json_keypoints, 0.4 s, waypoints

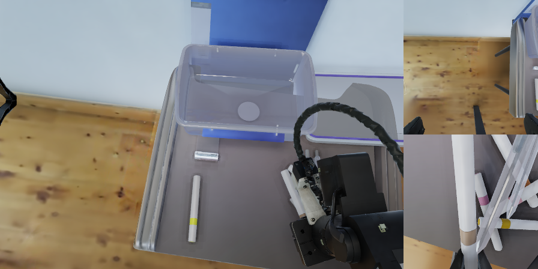R 183 -195 75, 14 3 -99, 36 -93 3, 14. L 274 273 316, 46 -2 -89, -1 -100 2, 93. Camera 102 -16 704, 36 3 -93, 8 -100 0
{"right": {"points": [166.3, -197.5, 193.7, 176.9, -178.5, 74.4, 189.2, -210.5, 75.4]}, "left": {"points": [218.8, 275.1, 422.6, 273.7, 216.3, 317.1, 274.8, 329.4, 315.3]}}

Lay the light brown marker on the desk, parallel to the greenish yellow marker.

{"right": {"points": [128.6, -122.6, 151.7, 161.0, -103.5, 37.4, 161.2, -123.4, 35.8]}, "left": {"points": [218.8, 275.1, 422.6, 273.7, 216.3, 317.2, 274.8, 329.4, 315.4]}}
